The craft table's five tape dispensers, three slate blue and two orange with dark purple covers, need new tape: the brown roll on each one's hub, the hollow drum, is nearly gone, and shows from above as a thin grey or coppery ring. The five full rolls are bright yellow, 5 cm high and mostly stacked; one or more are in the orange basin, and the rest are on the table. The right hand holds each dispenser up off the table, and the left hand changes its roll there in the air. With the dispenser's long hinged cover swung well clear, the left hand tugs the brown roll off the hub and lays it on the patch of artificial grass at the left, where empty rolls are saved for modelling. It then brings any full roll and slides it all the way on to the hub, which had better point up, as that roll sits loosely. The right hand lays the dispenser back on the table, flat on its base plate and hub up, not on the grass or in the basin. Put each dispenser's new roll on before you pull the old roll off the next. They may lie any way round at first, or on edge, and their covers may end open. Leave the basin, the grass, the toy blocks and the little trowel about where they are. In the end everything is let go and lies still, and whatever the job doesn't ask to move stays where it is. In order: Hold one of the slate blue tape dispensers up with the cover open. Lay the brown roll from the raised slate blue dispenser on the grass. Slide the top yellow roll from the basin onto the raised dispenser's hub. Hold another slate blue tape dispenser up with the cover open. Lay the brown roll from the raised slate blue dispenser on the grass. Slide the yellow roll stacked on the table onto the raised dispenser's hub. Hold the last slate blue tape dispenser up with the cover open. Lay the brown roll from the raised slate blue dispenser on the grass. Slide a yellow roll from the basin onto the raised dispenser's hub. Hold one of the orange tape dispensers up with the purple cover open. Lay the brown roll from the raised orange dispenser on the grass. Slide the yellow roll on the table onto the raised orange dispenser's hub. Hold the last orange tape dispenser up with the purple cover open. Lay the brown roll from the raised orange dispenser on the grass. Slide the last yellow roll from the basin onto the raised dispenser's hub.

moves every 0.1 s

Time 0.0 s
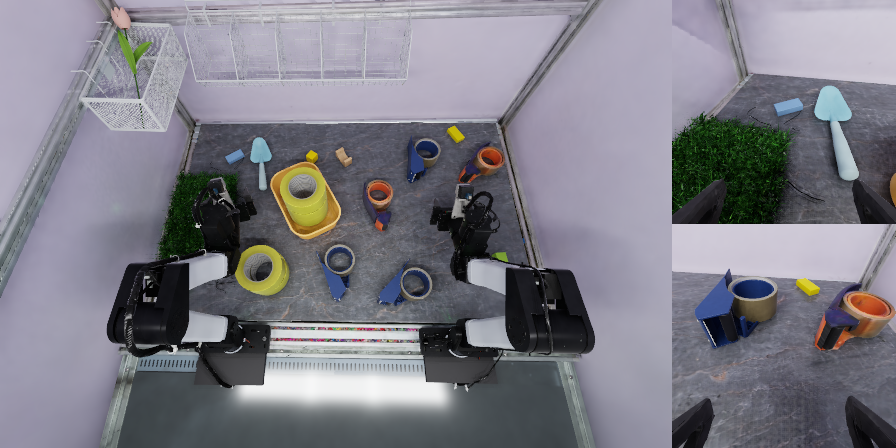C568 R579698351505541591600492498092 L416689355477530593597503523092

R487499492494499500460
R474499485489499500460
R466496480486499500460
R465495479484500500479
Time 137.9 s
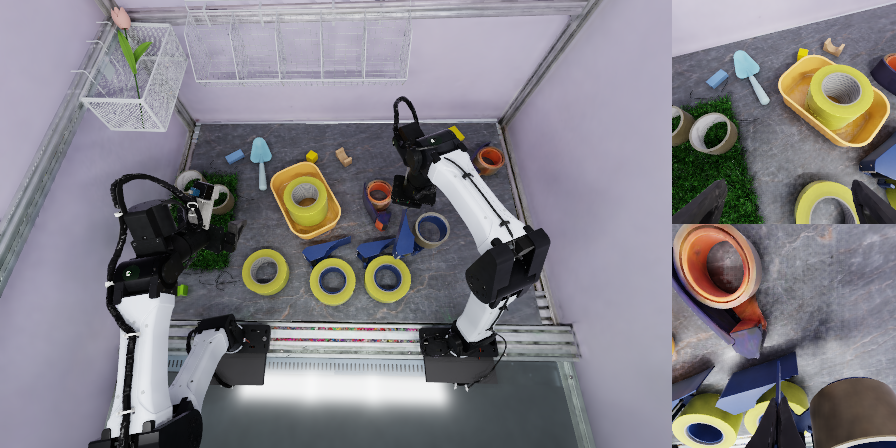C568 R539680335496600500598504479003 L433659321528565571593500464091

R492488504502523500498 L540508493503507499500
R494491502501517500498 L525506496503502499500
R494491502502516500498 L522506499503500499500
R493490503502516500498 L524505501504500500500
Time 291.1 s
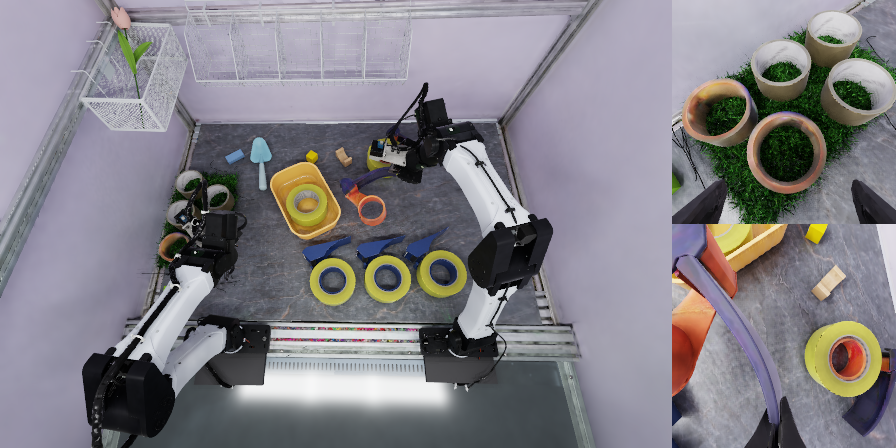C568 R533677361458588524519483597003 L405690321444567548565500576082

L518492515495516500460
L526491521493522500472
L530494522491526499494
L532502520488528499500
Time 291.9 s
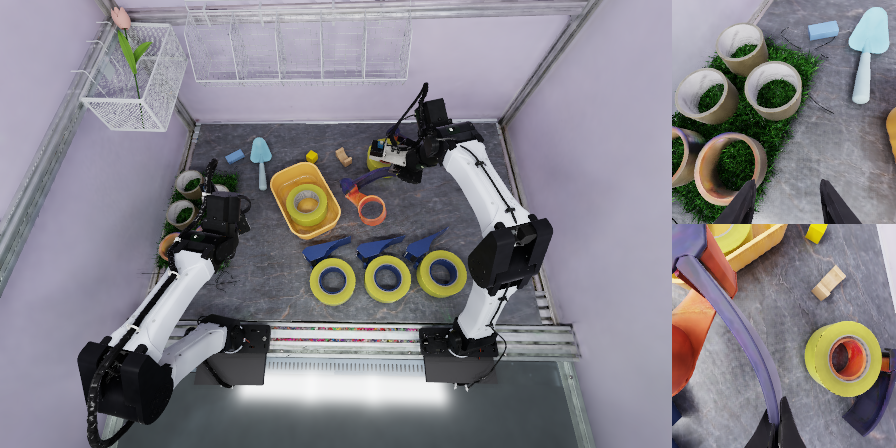C568 R533677361458588524519483597003 L420683334467573560591508540046

L537507521488531499500
L537508520488532499500
L537509519488532499500
L538510519489532499500
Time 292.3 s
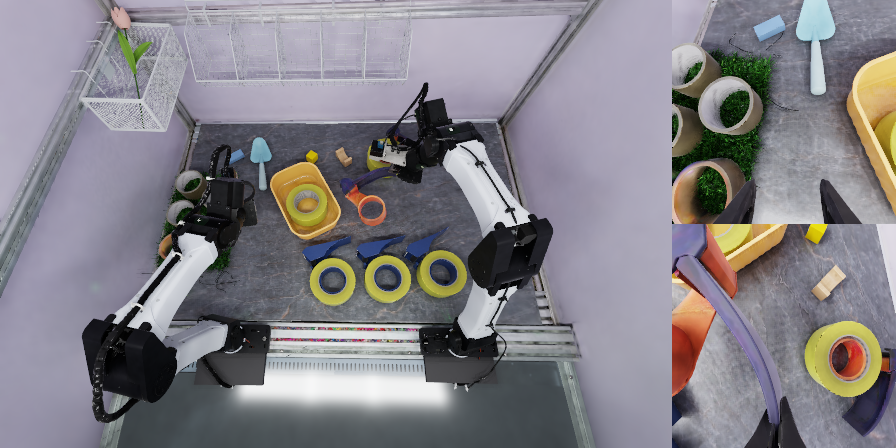C568 R533677361458588524519483597003 L430683340482578560598512514046

L538510518489532498500
L538511518489532498500
L538511518489532498500
L539511517489532498500
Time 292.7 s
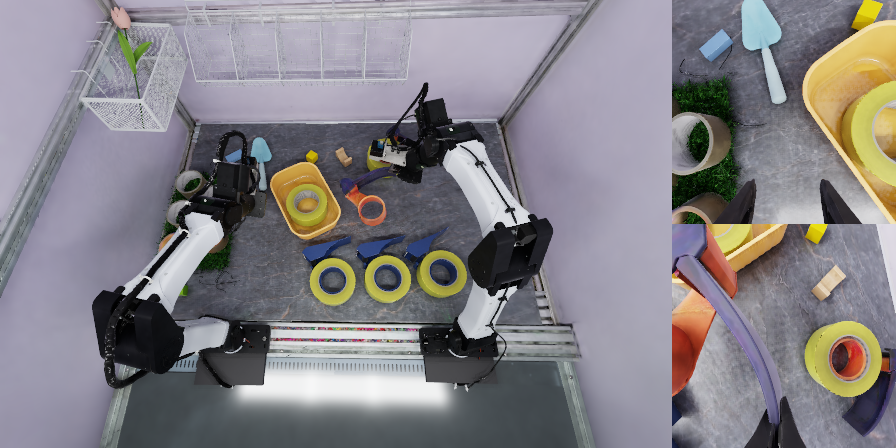C568 R533677361458588524519483597003 L439684347498583556598513486046

L539513516489532498500
L538514515489532498500
L538515514488532498500
L538516513488532497500
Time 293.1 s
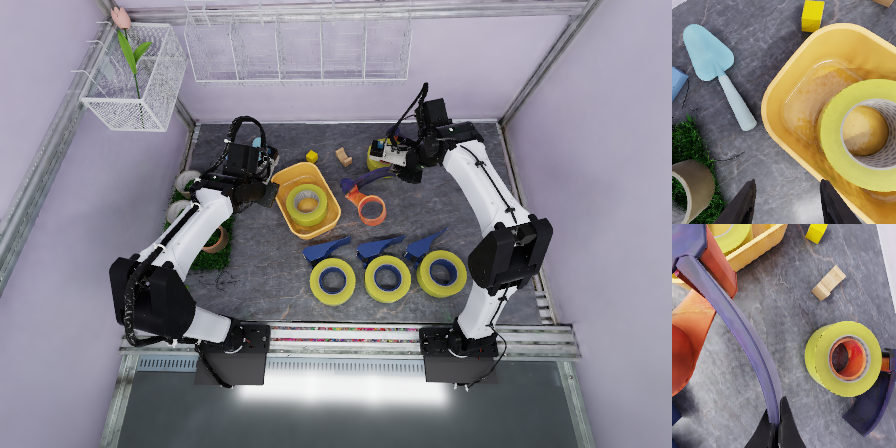C568 R533677361458588524519483597003 L448685355510587548590512459046

L538517512488532497500
L535519508488530497500
L532519505488527497500
L528518501489524497500
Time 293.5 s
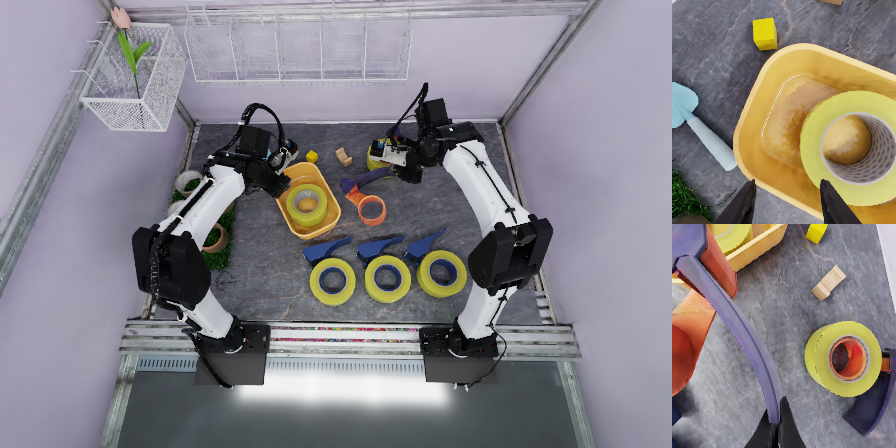C568 R533677361458588524519483597003 L456687361520590538577509437046

L521515496491517496500
L518515494491515496500
L517515495492513496500
L517515498492512496500
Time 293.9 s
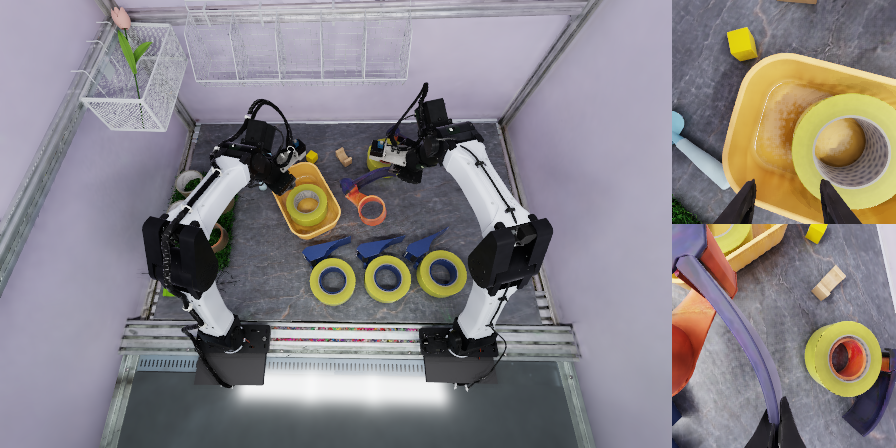C568 R533677361458588524519483597003 L460688362524592532568507428046

L517516497492511496500
L516515496492511496500
L516515496492511496500
L516514497492510496500
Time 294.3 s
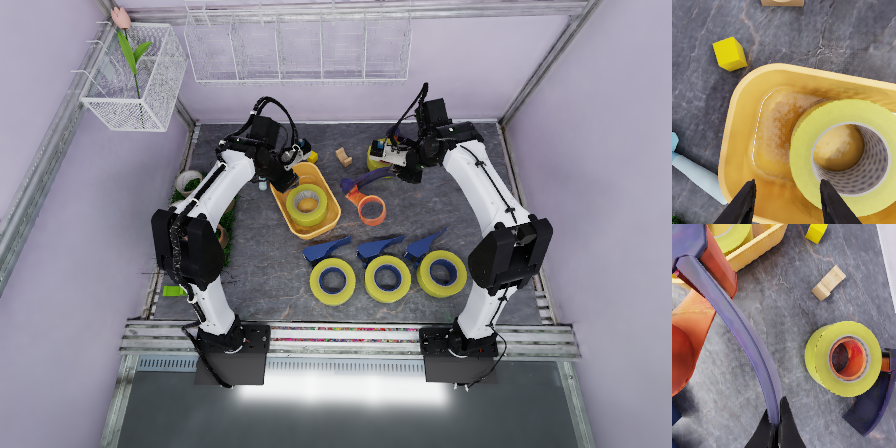C568 R533677361458588524519483597003 L462690364525593527563506422046

L514514495493508496500
L511513493493506495500
L509513491494505495500
L508512492494504495500
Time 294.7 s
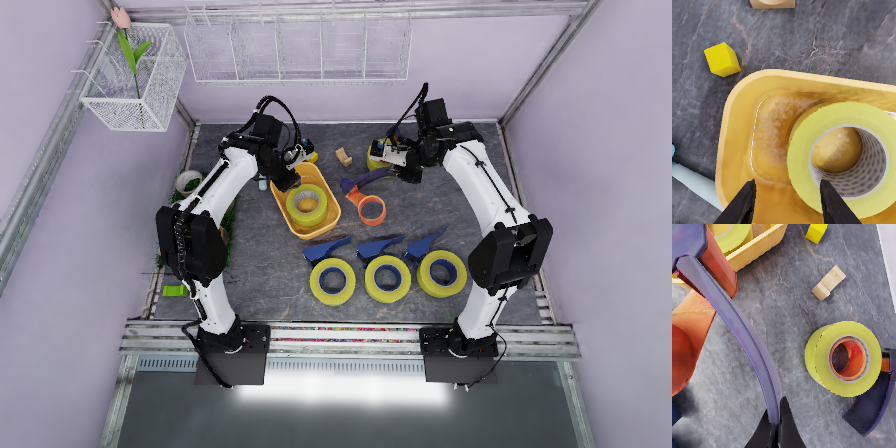C568 R533677361458588524519483597003 L463690364526593525560505420046

L508512493494503495500
L508512493494503495500
L507511494495502496500
L504507496497501497500
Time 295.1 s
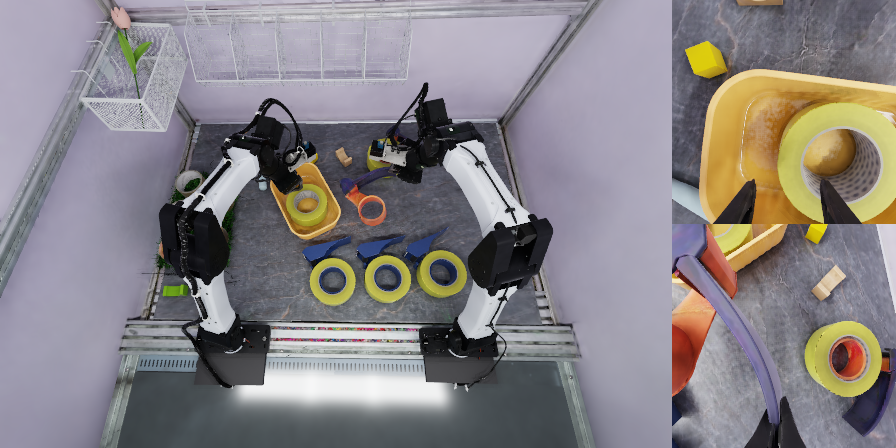C568 R533677361458588524519483597003 L465692362529593521558500418046

L502502497
L501501498
L499502498
L499502499
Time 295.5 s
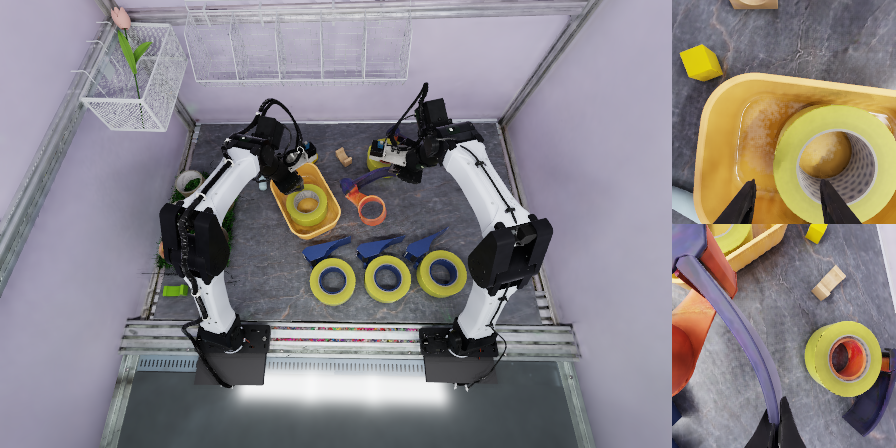C568 R533677361458588524519483597003 L466692362531593520557499418046

L498502499
L499501499
hold
hold
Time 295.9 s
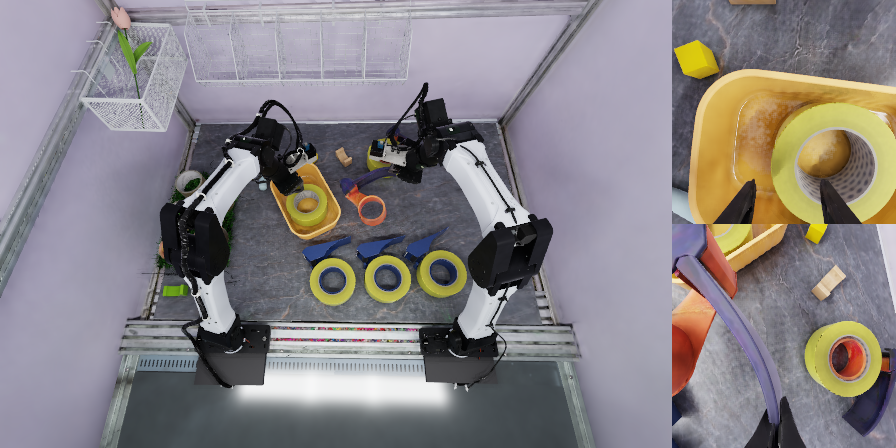C568 R533677361458588524519483597003 L466693361531593519557498418046

L499499501
L499498501
L499498501
L499498502
L500498501
L499509502
L498518502
L497524502
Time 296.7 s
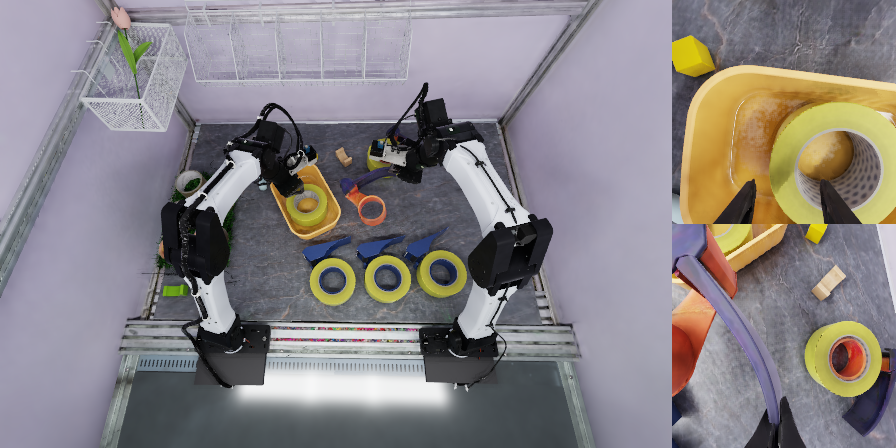C568 R533677361458588524519483597003 L465696361531593519557498418046

L498518503
L499515505
L499515506
L498518504
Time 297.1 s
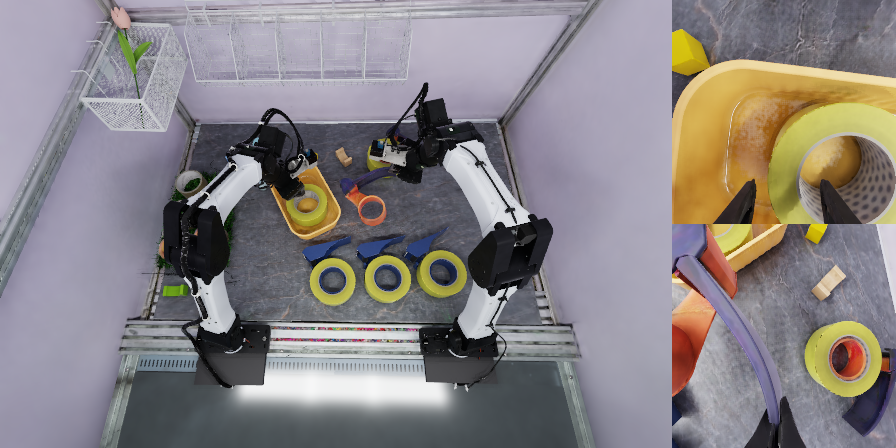C568 R533677361458588524519483597003 L466700361531593521557499418046

L498519503
L497519502
L497518502
L497517502
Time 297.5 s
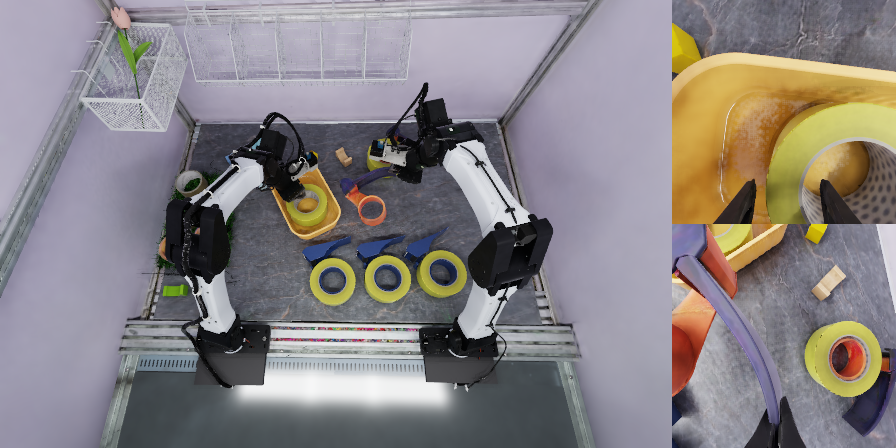C568 R533677361458588524519483597003 L466703362531593521557499418046

L497516503
L496514502
L496511502
L496509501
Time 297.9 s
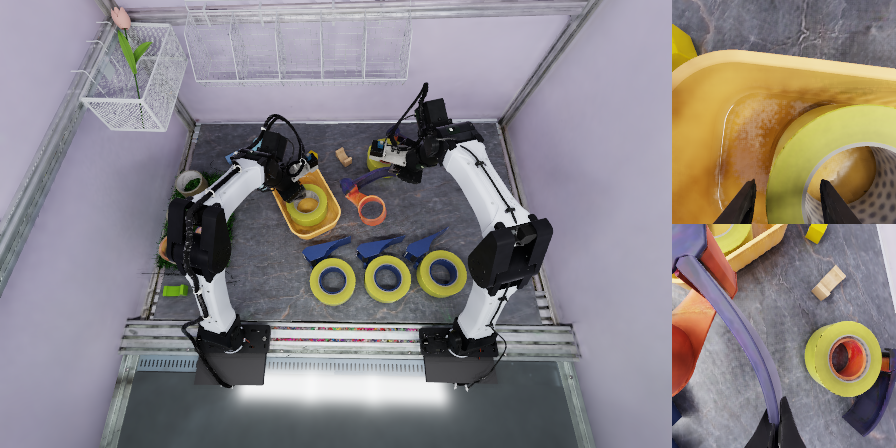C568 R533677361458588524519483597003 L466705362531593521557499418046

L496509501
L496509500
L497509500
L497508500
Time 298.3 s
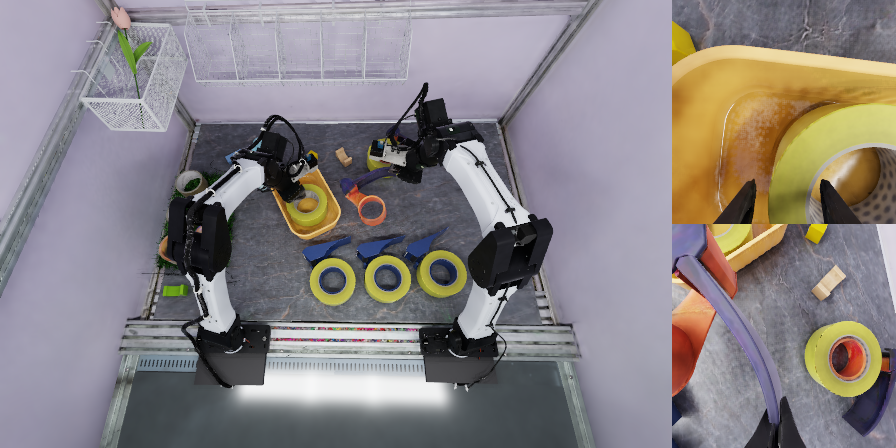C568 R533677361458588524519483597003 L465706362531593521557499418046

L498505500
hold
hold
hold
hold
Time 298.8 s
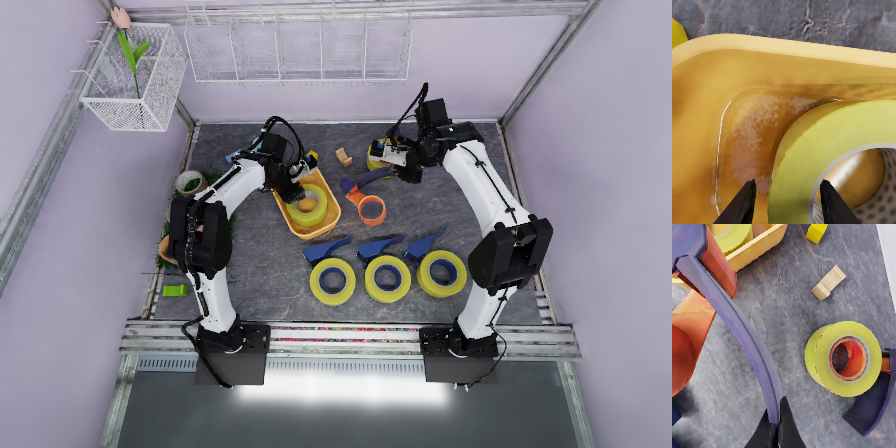C568 R533677361458588524519483597003 L465707362531593520557499418046

L500499500500499500460
L500499500500499500460
L499500500500500501470
L498500498499499502472
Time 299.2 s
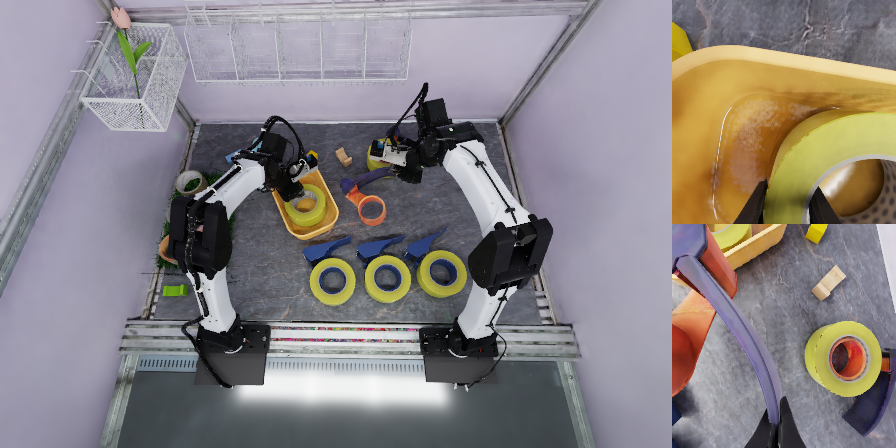C568 R533677361458588524519483597003 L465707363532592521557498418028

L498500498499499502472
L498500498499499502472
L499476498
L499452498
L499429498
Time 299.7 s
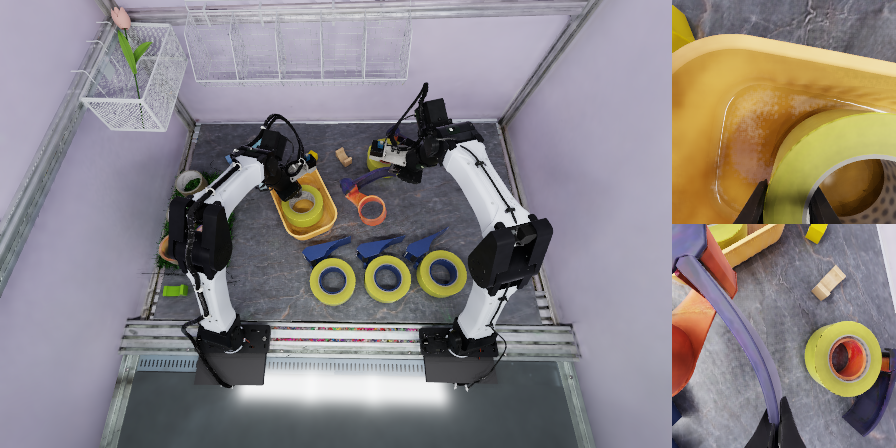C568 R533677361458588524519483597003 L463703361526595517558499419028

L505412499503499496490
L508428498504500495490
L508444480504494493490
L507456464503489492490
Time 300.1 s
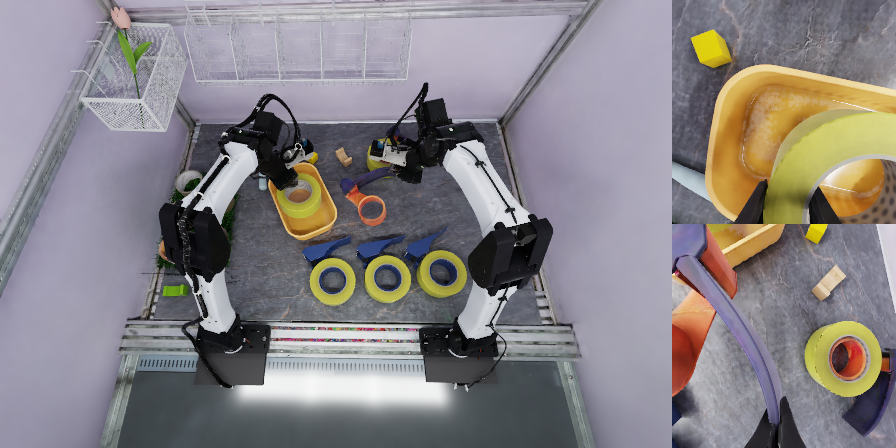C568 R533677361458588524519483597003 L462690360525595518561499421028

L507460457504485491490
L513459459507482490490
L520459465510480489490
L521464473510481489490
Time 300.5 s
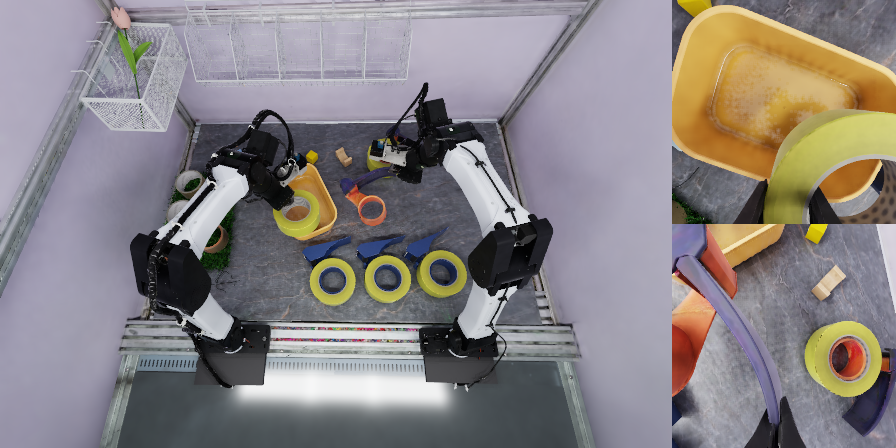C568 R533677361458588524519483597003 L461685343522595520573497432028

L523465476510480489490
L524467477511478489490
L523469479510480489490
L525468478510479488490
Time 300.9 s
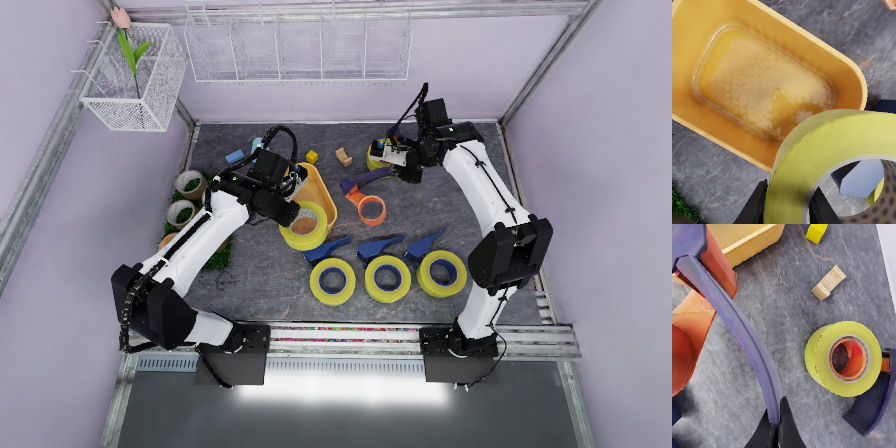C568 R533677361458588524519483597003 L465681332519595526584498445028

L527467479510476488490
L526470482510478488490
L529470480510478487490
L529470480510475487490
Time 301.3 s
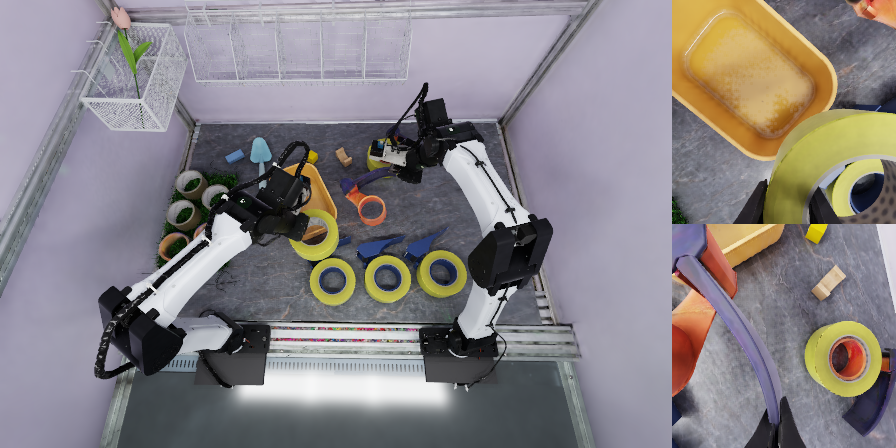C568 R533677361458588524519483597003 L472678322516593533592498461028

L526471483509477488490
L530471482509476487490
L530471482508474487490
L528471485509476488490
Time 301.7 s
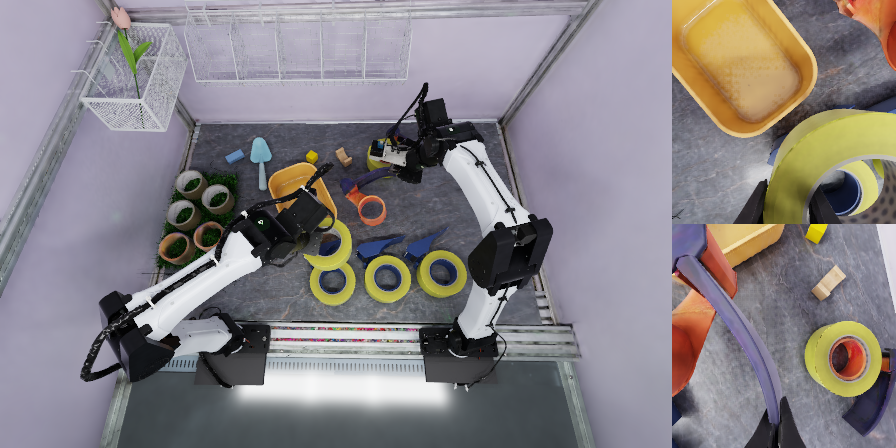C568 R533677361458588524519483597003 L479676313511592537597497477028

L534467486509476487490
L536465490510474486490
L538467493509475486490
L534472495508477487490
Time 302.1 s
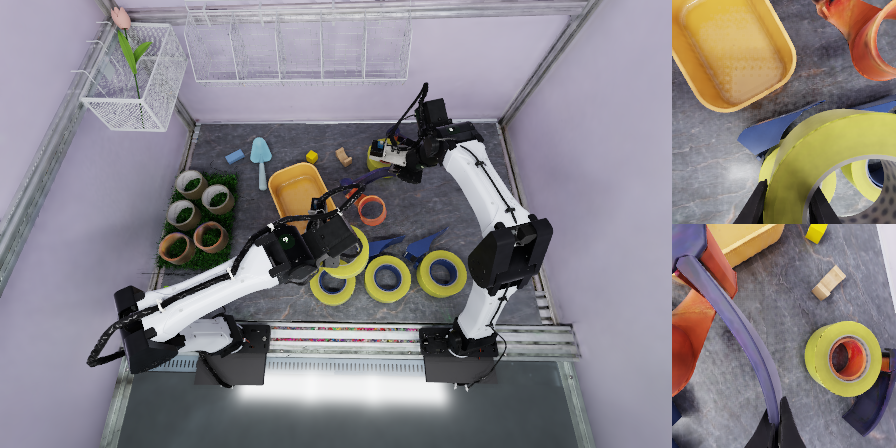C568 R533677361458588524519483597003 L489672306508590542600494494028

L528475498507479488490
L523476501508482489490
L521476502508485490490
L519477503507488490490
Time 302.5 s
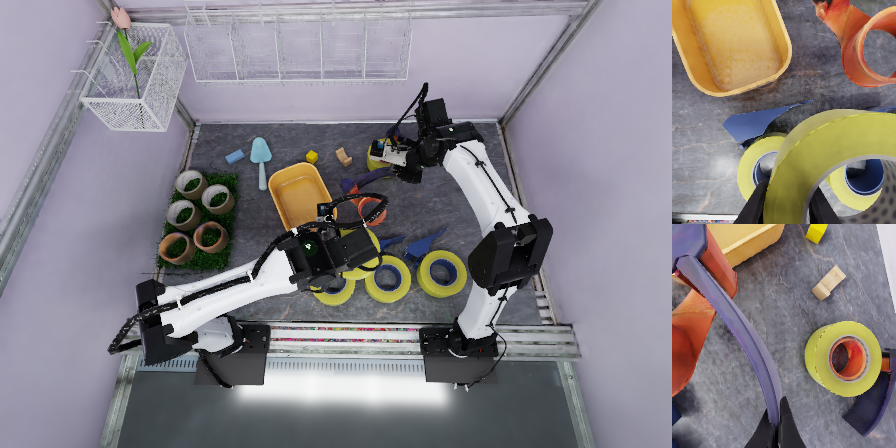C568 R533677361458588524519483597003 L494671303504590544599492508028

L518477504507490491490
L516478504507491491490
L516478504507492491490
L516479503507493491490
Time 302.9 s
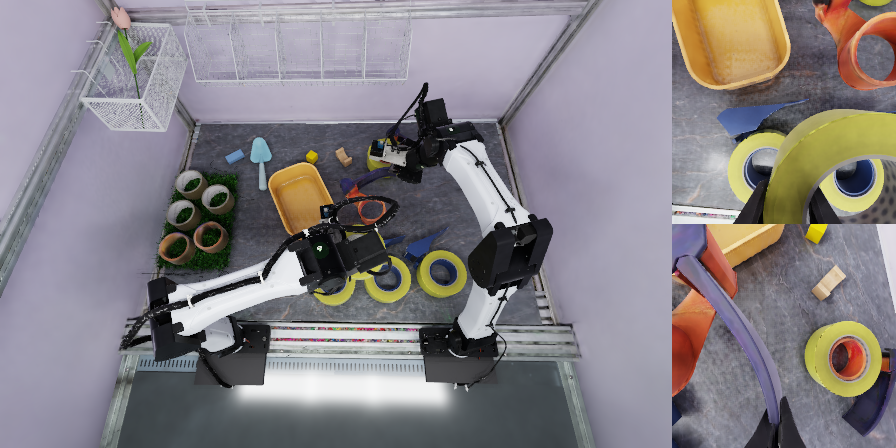C568 R533677361458588524519483597003 L497670303502589545599491514028

L516479504507494492490
L514479505507495492490
L512480506507496492490
L509480506507497492490
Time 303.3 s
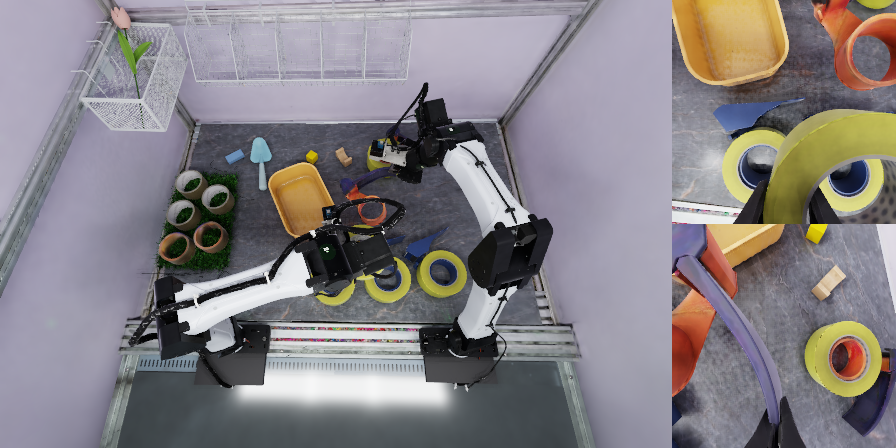C568 R533677361458588524519483597003 L499670302501589545598491517028

L509480506507497492490
L509480506507498492490
L509480506507498492490
L509481506506498493490
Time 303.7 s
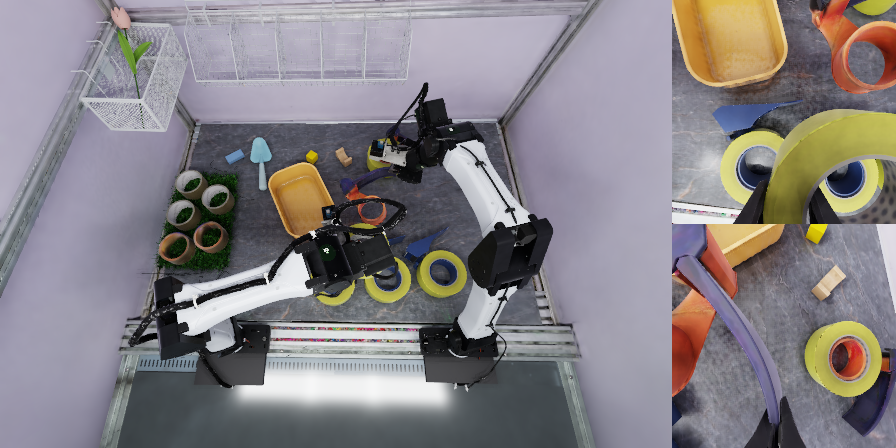C568 R533677361458588524519483597003 L499668302502588547598489518028

L507485505505499494490
L505489504503499495490
L502495502502500497490
L500496500
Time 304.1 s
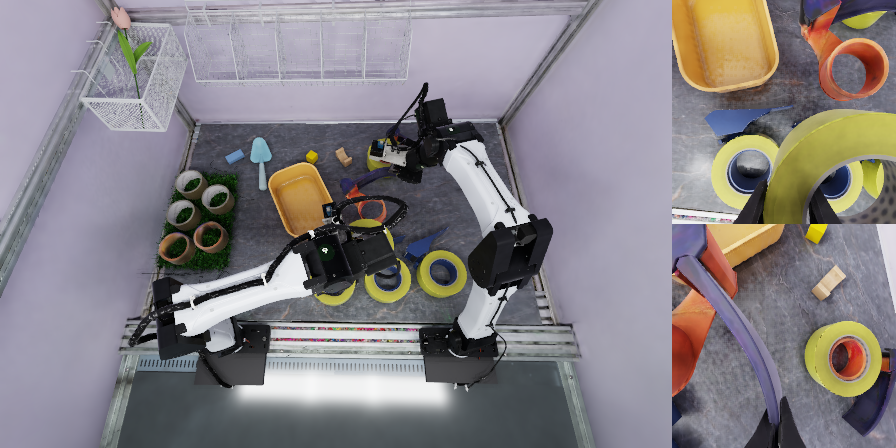C568 R533677361458588524519483597003 L501666304505586550597484518028

L499497500
L499498499
hold
L499502499
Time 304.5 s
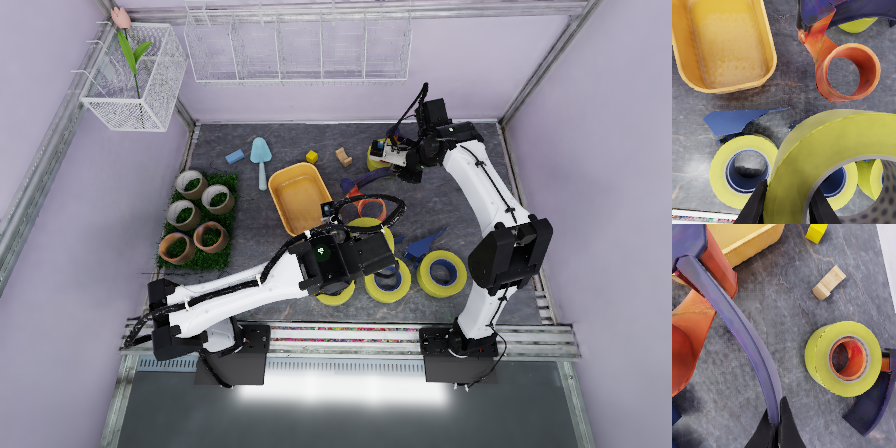C568 R533677361458588524519483597003 L501664304506586551597482518028

L499503499
L499503499
L499503499
L499503499
L499503499
L499503500
L500502500
hold
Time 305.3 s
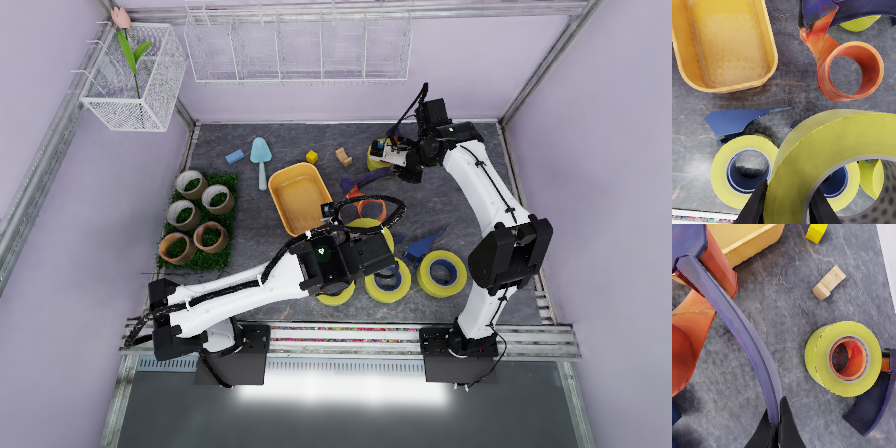C568 R533677361458588524519483597003 L501665304506586551597483518028

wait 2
L503501515503499503490
L507501530507497505490
L509501536509496506490
L513501546512496507490
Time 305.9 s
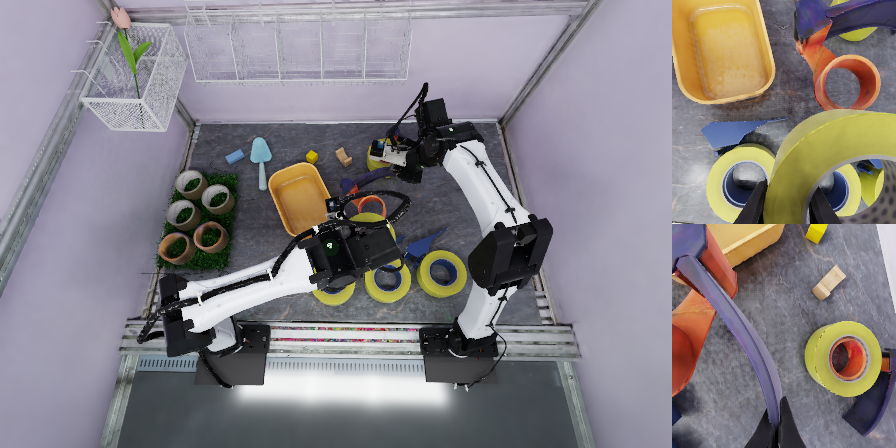C568 R533677361458588524519483597003 L503666309502584555597486519028

L513500549513496508490
L512498544512496507490
L512500545513496506490
L511504544513496507490
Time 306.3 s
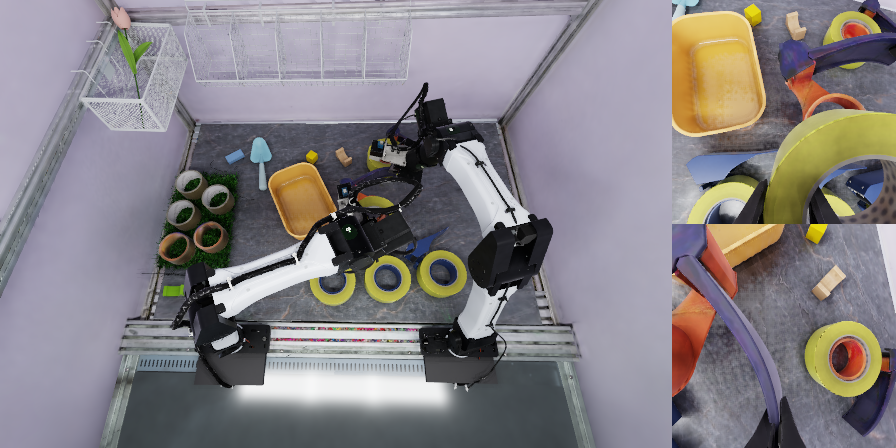C568 R533677361458588524519483597003 L507667320496578563597490520028

L508503535510497506490
L506508527507498504490
L504512519505499502490
L502510514504498501490
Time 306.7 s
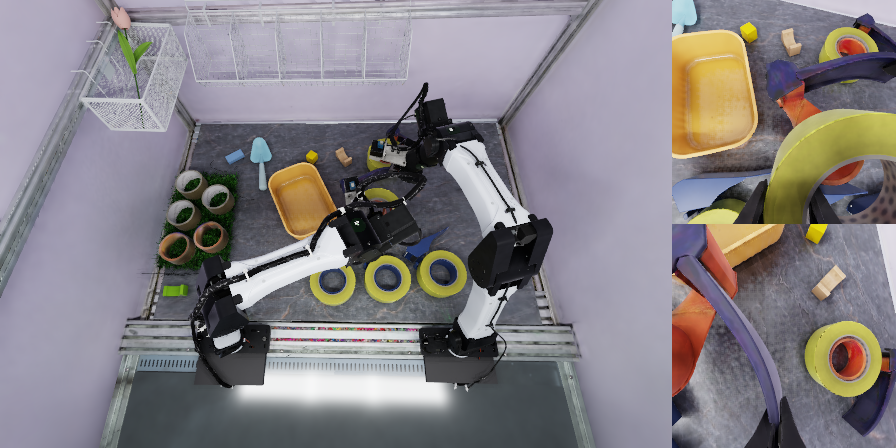C568 R533677361458588524519483597003 L509669326494574567598491520028

L500510511503498502490
L497508512502498502490
L495508514501498502490
L493509516501498503490
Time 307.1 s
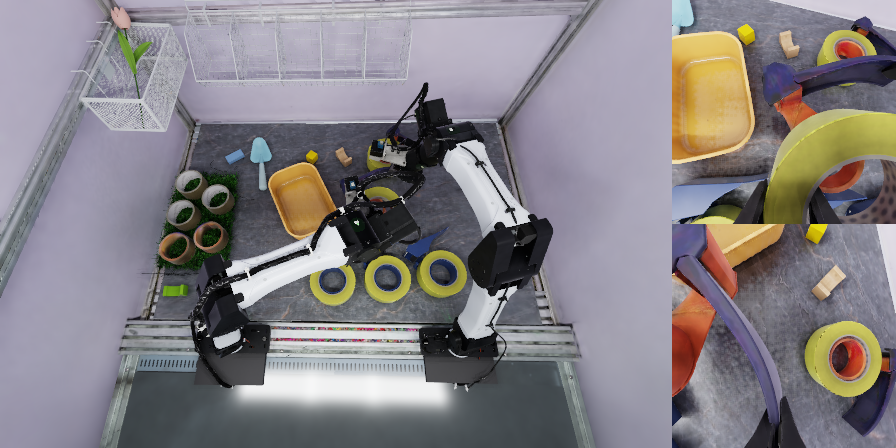C568 R533677361458588524519483597003 L509670328494573568598490520028

L492508516501498503490
L493509515498499501490
L495511513496500499490
L496513512492501496490
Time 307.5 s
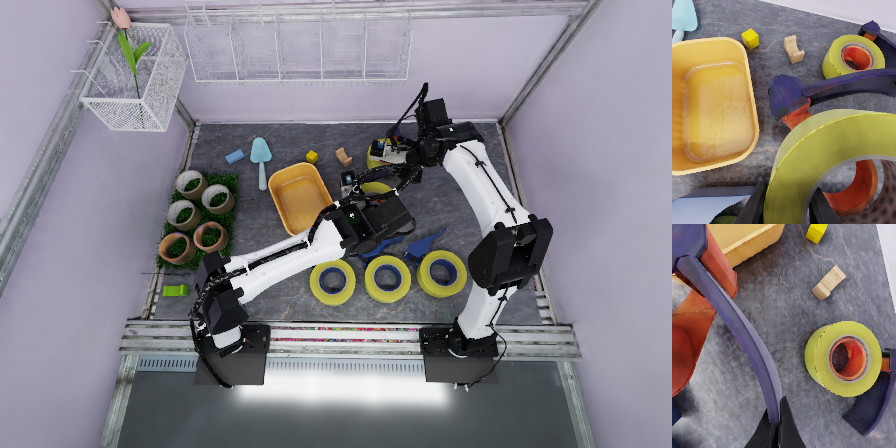C568 R533677361458588524519483597003 L507671332493574567597491521028

L499515509488503494490
L502512505490503494490
L502509504489503493490
L502508504488503492490
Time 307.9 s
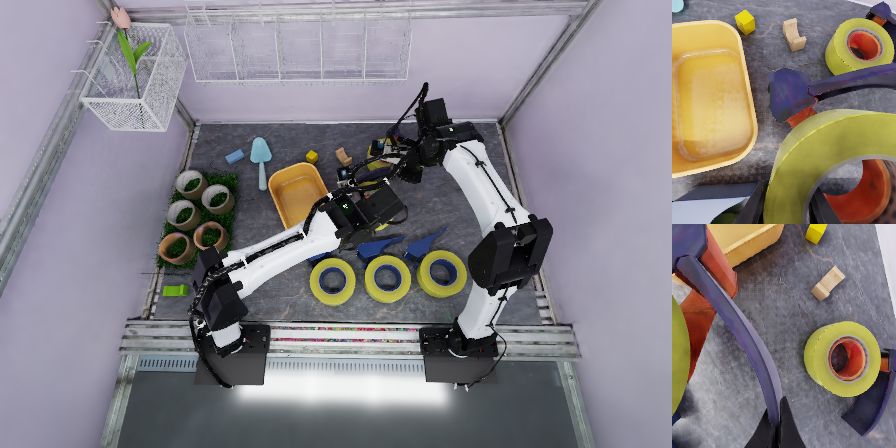C568 R533677361458587524519483597003 L506674334497580560597489520028

L503509505488504491490
L504509504488504491490
L504508503489503492490
L504505502492502494490
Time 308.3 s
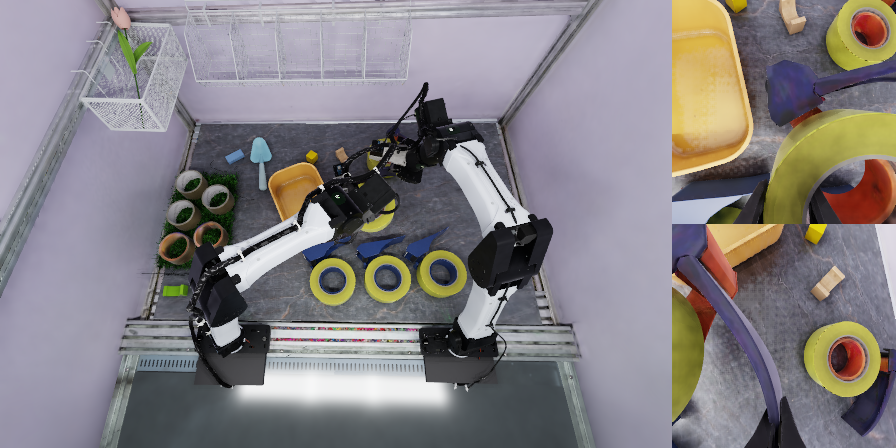C568 R533677361458587524519483597003 L506676335503585552597485519028

L505503501495502495490
L505502501496502497490
L504501501497501497490
L504501501497501497490
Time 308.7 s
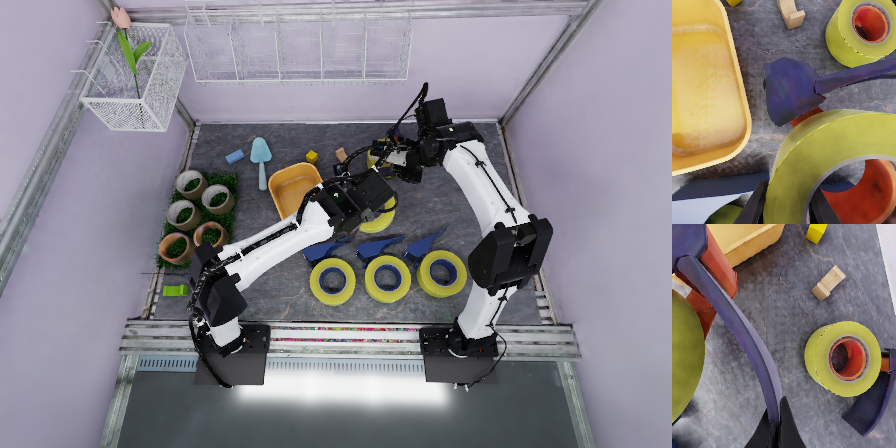C568 R533677361458588524519483597003 L506677334504586550597484519028

L504501502497501497490
L504501502498500497490
L504500502
L504500501
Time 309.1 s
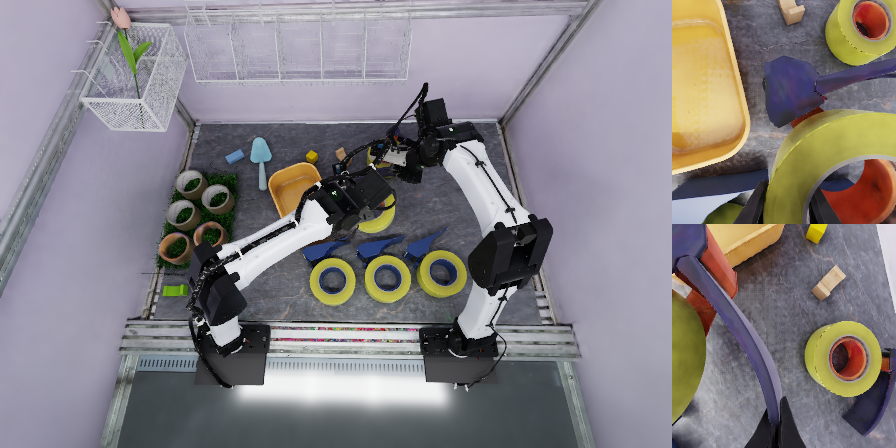C568 R533677361458588524519483597003 L506677334506587548597483519028

L503500501
L502501501
L501502501
L501501501
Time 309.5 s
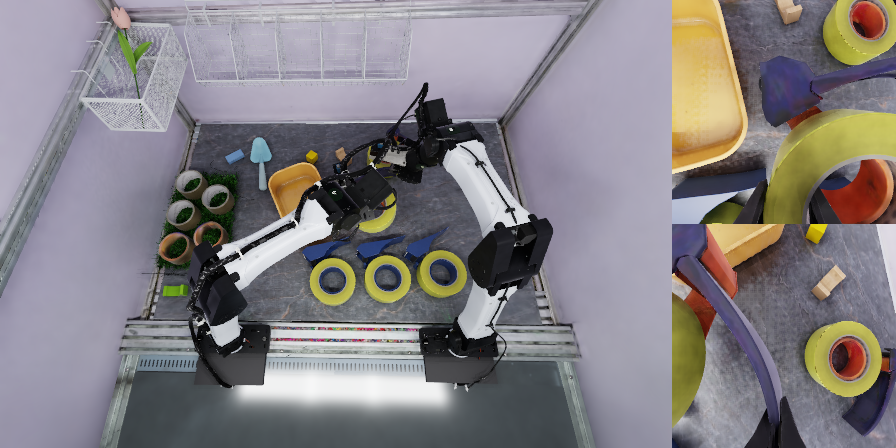C568 R533677361458588524519483597003 L507677334507587548597482519028

hold
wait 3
L501503501
L501506502
L501506502
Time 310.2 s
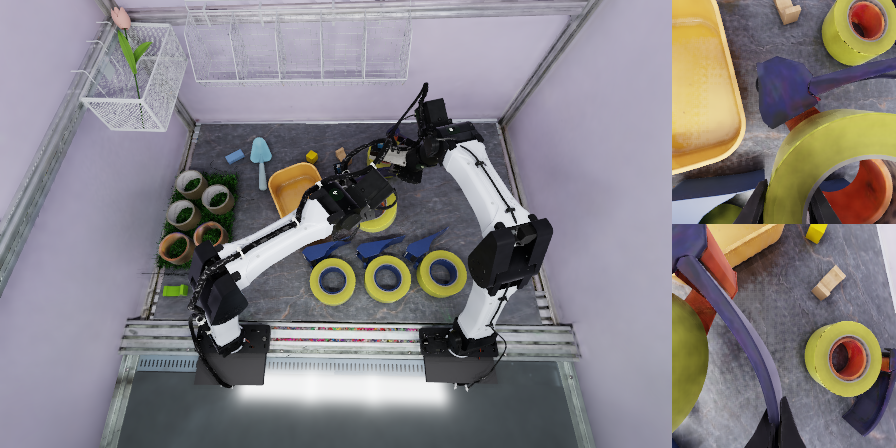C568 R533677361458588524519483597003 L507677335507587549597482519028

L500506501
L499506500500500501514
L498505499499500501514
L498505499499500501513
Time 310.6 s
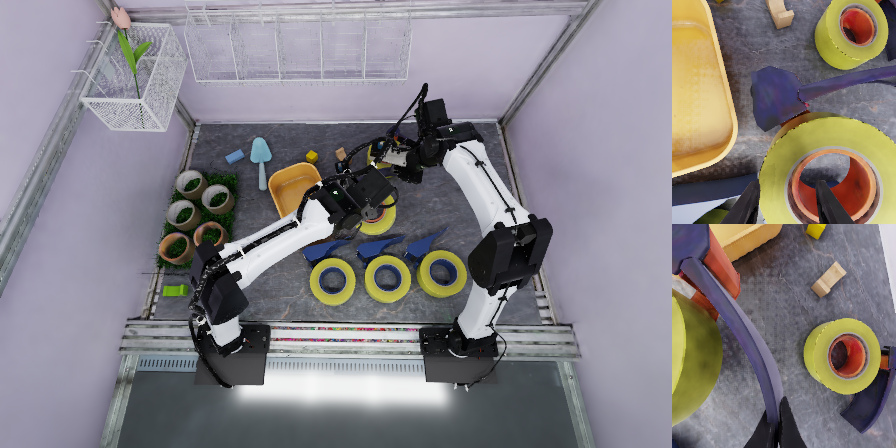C568 R534678361460588524519482597003 L509676336510586550596478518041

R497498499 L494508495498500504500
R495496499499500504497 L492509494497500505500
R495496499499500503497 L492509494497500505500
R495496499499500503497 L488494492497501505500
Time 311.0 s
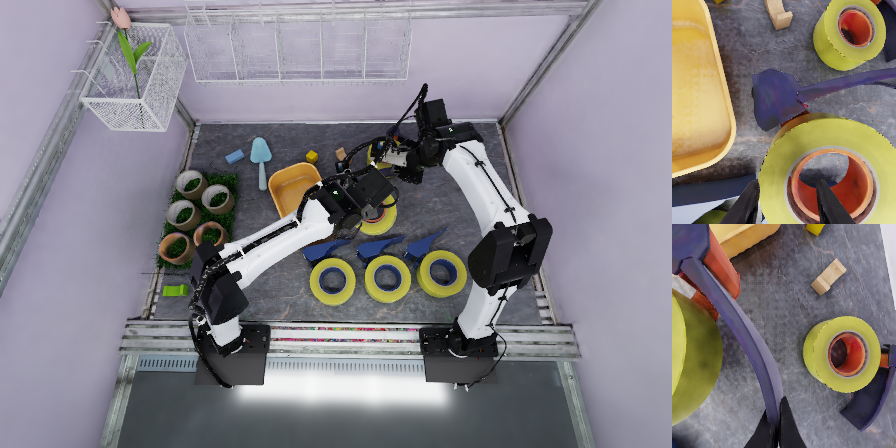C568 R534678361461589524519482597003 L509676336509586550596479518041

R495496499499500503497 L486479490497501504500
R496496500500500503497 L485465490499501503500
R497496500500500503497 L476462491502503502500
R497497500 L464468489505506502500
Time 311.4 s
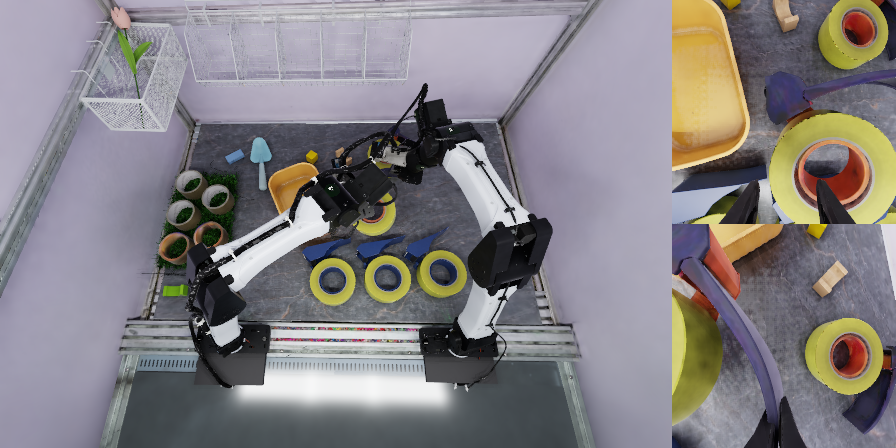C568 R533678360459588523519483597003 L505670334508587549597481518041

R498497501 L455476488506507503500
R511499509499500503497 L453484489507509504500
R524501517498501504497 L458487494508511504500
R533503523496501505497 L461491496509512504500
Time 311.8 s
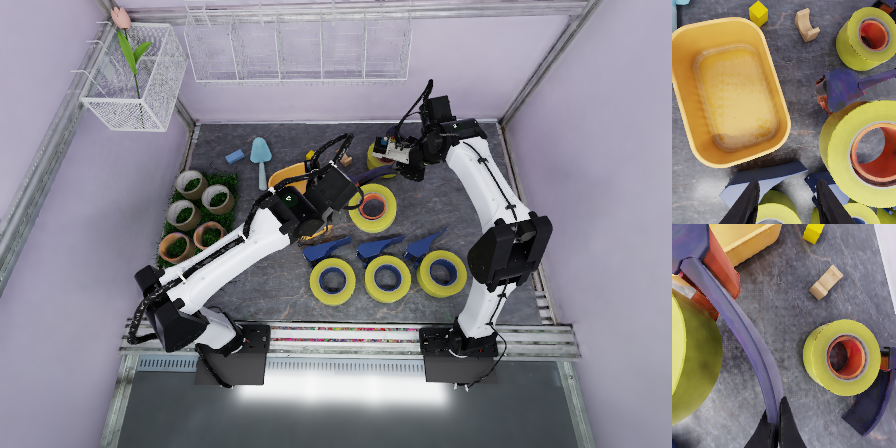C568 R536677364456587523521485597003 L488666330507585553598485511041

R537516522496500504497 L462490496510512503500
R532528516495499504497 L463489496510513502500
R524535509494497504497 L464488495510513502500
R516541506494496505497 L465489495510514502500
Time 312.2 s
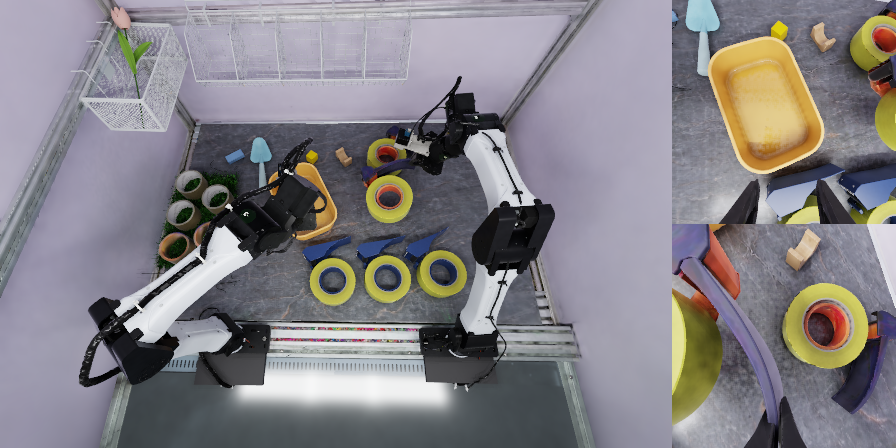C568 R549684371454586522526490596003 L473664328508580559599488503041

R510543505494496506497 L467491494509515502500
R507544505495496507497 L468492494508515502500
R503546501494496507497 L468491494509516502540
R503548497493497506497 L468491494509517502540
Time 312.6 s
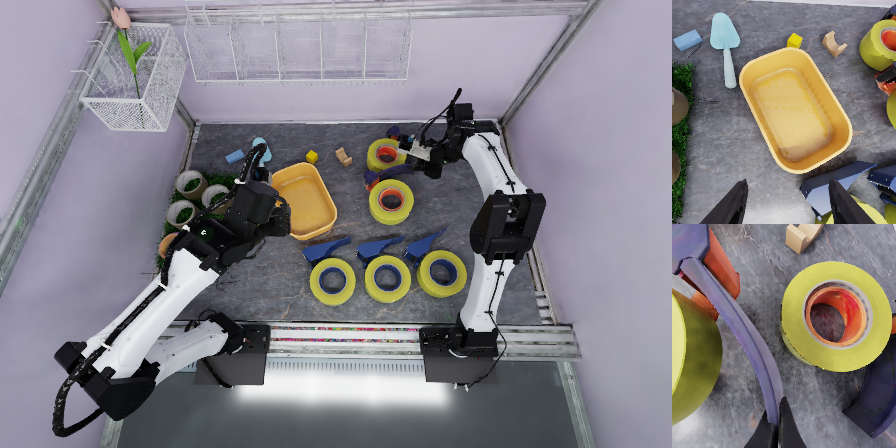C568 R551696373449584517525495597003 L458662326511576564599491494069

R501546495492497506497 L470492493509517502532
R498538493494497505497 L471492493509518502511
R497530492495497504497 L473493493509519502506
R498524491496498503497 L473493494509519502500
